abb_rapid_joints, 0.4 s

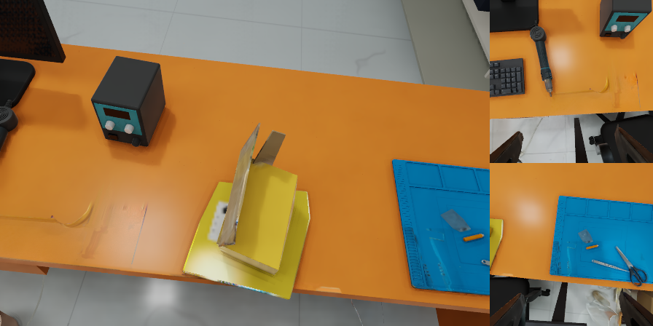R joints -11 75 91 -79 -6 -12, 277 -435 284, 47 2 -88, 5 -100 0, 92. L joints 7 72 88 -75 6 11, 282 422 283, 51 -3 -86, -9 -100 -2, 89. Camera 1 1 705, 57 -4 -82, 4 -100 7
T_ROB_R: MoveAbsJ [-11.1,74.8,90.9,-79.1,-5.9,-12.3], vmax, fine, tool0;
T_ROB_R: g_MoveTo 91.8;
T_ROB_L: MoveAbsJ [7.1,72.4,87.8,-75.4,5.7,11.4], vmax, fine, tool0;
T_ROB_L: g_MoveTo 89.2;

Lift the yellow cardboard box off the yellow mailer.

T_ROB_R: MoveAbsJ [-5.1,66.6,77.2,-67.2,-10.9,-18.5], vmax, fine, tool0;
T_ROB_L: MoveAbsJ [-3.4,60.3,68.6,-55.6,6.1,18.0], vmax, fine, tool0;
T_ROB_L: g_MoveTo 83.0;
